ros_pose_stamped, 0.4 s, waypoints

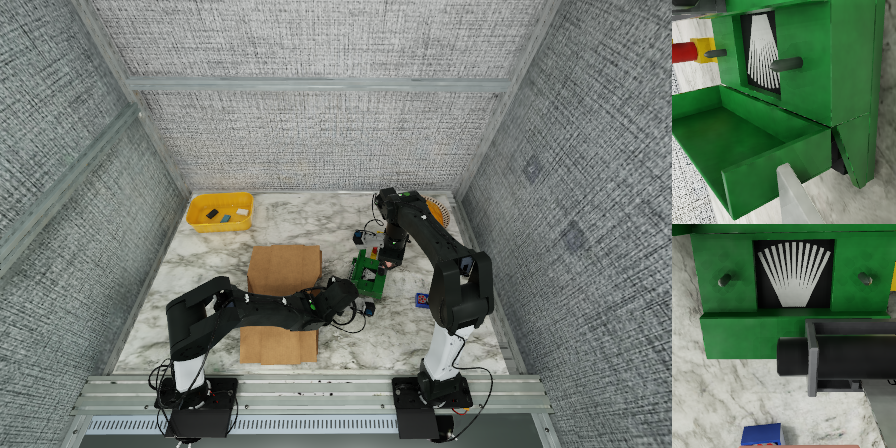R 326 -217 145, -2 -1 -100, 96 -29 -1, 42. L 282 -83 75, 74 -33 -59, -54 24 -81, 0. Camera -125 -52 873, 63 -1 -78, 0 -100 0
right_pose: {position: {x: 0.3256, y: -0.2168, z: 0.1446}, orientation: {x: -0.803, y: -0.596, z: 0.009, w: 0.001}}
right_gripper: {position: 0.0422}
left_pose: {position: {x: 0.2816, y: -0.0832, z: 0.0746}, orientation: {x: -0.484, y: 0.749, z: -0.379, w: 0.249}}
left_gripper: {position: 0.0000}

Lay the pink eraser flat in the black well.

right_pose: {position: {x: 0.3467, y: -0.1665, z: 0.1265}, orientation: {x: -0.804, y: -0.595, z: -0.021, w: -0.005}}
right_gripper: {position: 0.0362}
left_pose: {position: {x: 0.2816, y: -0.0832, z: 0.0745}, orientation: {x: -0.484, y: 0.749, z: -0.379, w: 0.248}}
